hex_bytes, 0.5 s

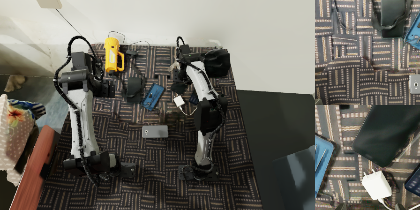R 142 755 567, -2 96 27, 100 3 -3, 46. L -222 620 415, 3 89 46, 100 -2 -4, 94. Camera 932, 2 87 49, 100 -2 0

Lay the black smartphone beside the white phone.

A5F8DE7C66BA8DBBAD840800800800800800800000
